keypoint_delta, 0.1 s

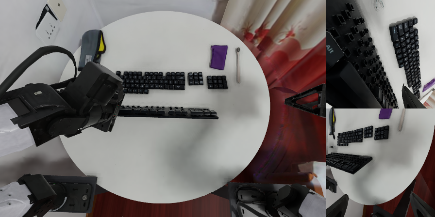R 320 369 159, -52 77 37, 84 54 6, 91. L -149 459 192, 9 89 44, 36 -45 82, 63. Camera 558, -2 93 38, 100 2 0

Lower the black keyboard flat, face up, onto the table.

R500500500497498500504503500 L502514473517467527486494539
